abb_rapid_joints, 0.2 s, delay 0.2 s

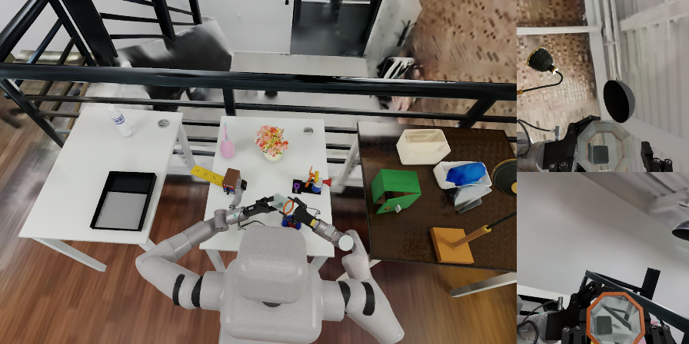R joints -14 34 -13 -113 28 -33 40, 331 -60 284, 36 85 38, 80 -49 35, 55. L joints -28 45 60 -95 -127 33 -49, 352 -15 269, 13 -85 51, -9 50 86, 69. Camera -130 26 1279, 52 3 -85, 5 -100 0
T_ROB_R: MoveAbsJ [-13.7,34.3,-13.2,-113.3,28.0,-32.6,39.7], vmax, fine, tool0;
T_ROB_R: g_MoveTo 54.6;
T_ROB_L: MoveAbsJ [-27.5,44.8,60.2,-95.0,-126.7,33.5,-49.4], vmax, fine, tool0;
T_ROB_L: g_MoveTo 69.3;

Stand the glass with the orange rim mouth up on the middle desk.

T_ROB_R: MoveAbsJ [-16.7,38.7,-9.0,-117.5,29.5,-25.7,37.6], vmax, fine, tool0;
T_ROB_R: g_MoveTo 40.0;
T_ROB_L: MoveAbsJ [-24.1,54.8,57.5,-96.1,-121.7,31.6,-50.6], vmax, fine, tool0;
T_ROB_L: g_MoveTo 69.5;
